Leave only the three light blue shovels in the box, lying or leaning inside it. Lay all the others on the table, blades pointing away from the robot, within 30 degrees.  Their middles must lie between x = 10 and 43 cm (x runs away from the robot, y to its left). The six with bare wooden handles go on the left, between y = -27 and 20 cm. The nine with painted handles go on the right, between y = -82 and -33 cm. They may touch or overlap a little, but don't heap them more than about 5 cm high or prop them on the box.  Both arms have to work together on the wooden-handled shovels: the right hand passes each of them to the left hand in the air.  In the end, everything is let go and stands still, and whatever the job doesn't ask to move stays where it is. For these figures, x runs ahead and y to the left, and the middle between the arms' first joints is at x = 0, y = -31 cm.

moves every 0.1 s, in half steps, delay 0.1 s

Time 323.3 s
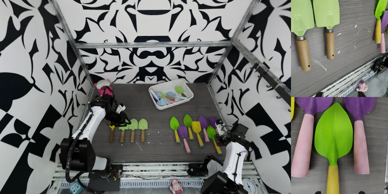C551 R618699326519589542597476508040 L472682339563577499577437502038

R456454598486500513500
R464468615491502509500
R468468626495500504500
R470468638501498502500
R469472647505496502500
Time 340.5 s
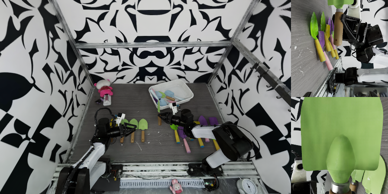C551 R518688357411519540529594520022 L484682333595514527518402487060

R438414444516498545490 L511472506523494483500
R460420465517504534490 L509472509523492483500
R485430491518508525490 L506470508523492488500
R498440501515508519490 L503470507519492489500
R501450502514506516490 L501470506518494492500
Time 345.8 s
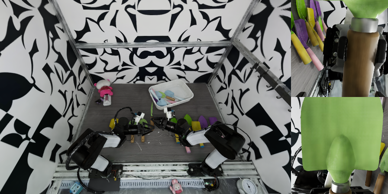C551 R507678347408497539508596525022 L511684332599508508509403480074

L505482511505500498500
L505484511505500498500
L504484509505500498500
L503488507
L502492505
L502492505
L502490505
L502490505
L502492505
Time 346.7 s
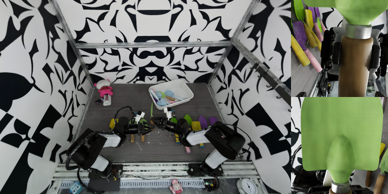C551 R507677347408497539508596526022 L512682333599507508509403478074

L502494504
L502494504
L502494504
L502494504
L502494504
L502494504
L501496502
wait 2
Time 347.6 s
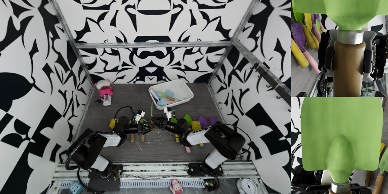C551 R507678347408498539508596526022 L512682334599506508508403477074

hold
L500494500500500500460
L499490498500500500460
L499490498500500500460
L499490498502500499466
L499494498500500500475
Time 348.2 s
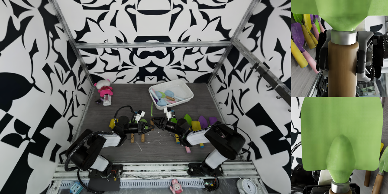C551 R507678347408498539509596525022 L512681333599506508508403477024

L499496498500500500478
L499496498500500500478
L499496498500500500478
hold
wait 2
R500498500501498502516
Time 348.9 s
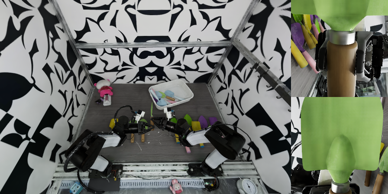C551 R507678347408498539509596525022 L512681333599507508508403477023

R500498500501500502516
R501498502501500502514
R501504502 L500496500
R501508502 L501496502
R501508502 L501496502
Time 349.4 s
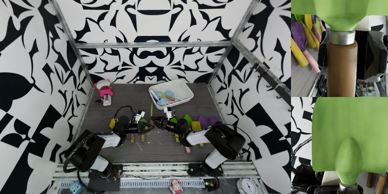C551 R507676347408496539507596527036 L512681333599507508509403478023

R522510495 L501496502
R543510489 L501496502
R564508502500502489500 L478494499
R579504520501504482500 L455494498
R556510536503504468500 L432496495502500504490
R527536541498502455500 L421506485498502510490
R501550548494502443500 L432518476494506516490
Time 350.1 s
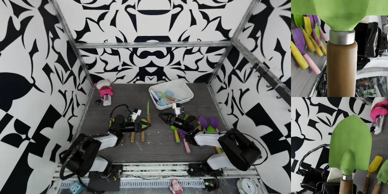C551 R520668353411496545514592536036 L503677336599506513509404475023

R494556551495502434500 L446528472491508519490
R502560554494504428500 L458538470486510522490
R510566557496506423500 L462532478486508522490
R517572558496506417500 L461524480490508522490
R524578559496506412500 L461520480492508521490
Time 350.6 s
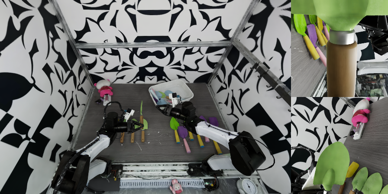C551 R517664363413518547540580544036 L495678335598517513519405477023

R530588561493502407500 L461522476489508520490
R538596560491500401500 L459524472489508520490
R545598557487496398500 L456522469488508523490
R550594552486492399500 L453520468488506523490
R554590548484488400500 L442522469485506531490
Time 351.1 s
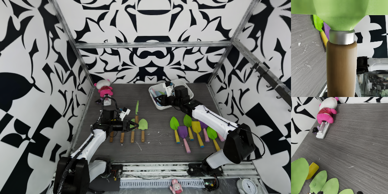C551 R518664380431550552572547550036 L486679335594531514533408478023

R560590546481484399500 L434528466483504536490
R564588540477484405500 L414530464479502551490
R566586534473482411500 L397534456478502563490
R569584526470484419500 L385534453475500572490
R566580521469484426500 L378536447471500577490
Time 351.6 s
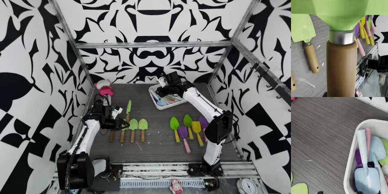C551 R522665396458575551581507558036 L470680336580558517560422483023

R563578509469488440500 L374540444470498579490
R560576502468490448500 L371540446468496580490
R553574492468494464500 L365544448469494582490
R546568490471498474500 L359542453470492581490
R538566481473500479500 L350554458472492580490
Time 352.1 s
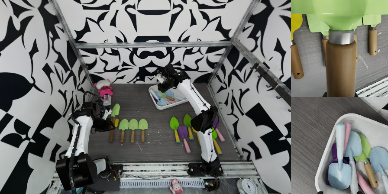C551 R527667404474585546576488563036 L445685333540590515592461493023

R528560479476502485500 L344566460475490581490
R522558479476502486500 L373588467478494564490
R518556481477502488500 L406610470481496546490
R517556484480502489500 L442604478485500526490
R517556484480502489500 L462592488491500515490
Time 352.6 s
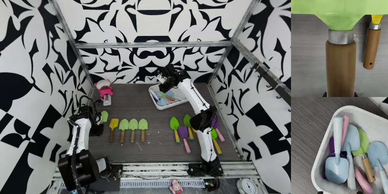C551 R529668403477587544576488564036 L423699328500600507600500501023

R517558484480502489500 L477574497497502508490
R515556485480502489500 L487564495
R515554485480504489500 L494554492
R516554486480504489500 L497548488493500499490
R516554486481504491500 L500536485492500497490
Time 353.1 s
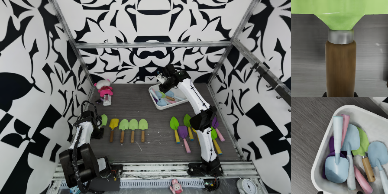C551 R529668403477587544575487564036 L419711329494600508600506500023

R516554486481502491500 L503526481489500496490
R515556485481502491500 L504520479489500496490
R515556485481504491500 L506520475489498496490
R516554486481504491500 L506518475489498494490
R514546487483504492500 L507518473487498495490
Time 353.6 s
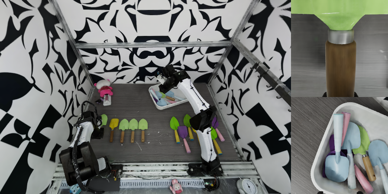C551 R530669403478588543575488565036 L418712330494599510600506500023

R514544487483504492500 L507518473487498495490
R514544487483504492500 L507518473487498495490
R514544487483504492500 L507518473487500495490
R514544487483502492500 L507518473487500495490
R514544487483502492500 L507518473487500495490
R512542488483502492500 L507518473487498495490
R513542490484504494500 L507518473487498495490
R511540491486504493500 L507518473487498495490
R511540491486502493500 L507518473487500495490
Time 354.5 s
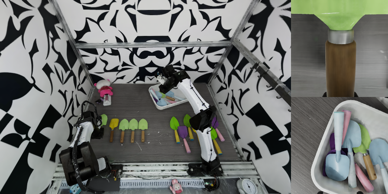C551 R530670402478588542575488565036 L418712330494599510600506500023

R511540491486502493500 L507518473487500495490
R511540491486502493500 L507518473489500494490
R511540491486504493500 L506516475489498496490
R511540491486504493500 L506514475489498496490
R511538491486502493500 L507514477489500496490
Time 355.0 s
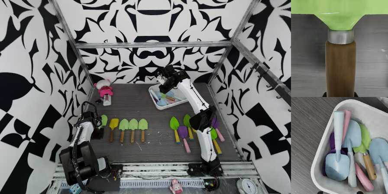C551 R530670402479589541575488565036 L418713330494599509600506500023

R509536491487502495500 L507514477489500496490
R509532491489502494500 L507514477489500496490
R510528493489502496500 L508512479489500496490
R510528493489502496500 L508512479489500496490
R508528494489502496500 L508512479489500496490
R508528494489502496500 L508512479489500496490
R508528492489502496500 L508512479491500495490
R508528492489502496500 L507512482492500497490
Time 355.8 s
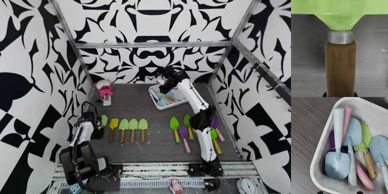C551 R530672402480589540575488565036 L418713329494599508600506500023

R508526494491502495500 L505510482492500497490
R508526492491502495500 L505510482492500497490
R508526494489502496500 L506508484494500496490
R508526492489502496500 L506508484494500496490
R501544506489502496500 L506516484492500497490
R493562518492502497500 L504526485492500497490
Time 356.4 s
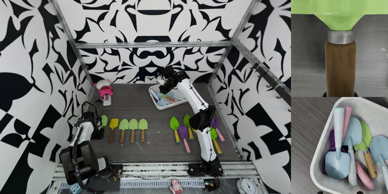C551 R530672402480590540575488565036 L418713329494600508600506500023

R484584533492502497500 L503534483492500497490
R479594542493504499500 L504540485
R475602548495504498500 L502538490
R480578538 L500530496
R481568537 L500518496
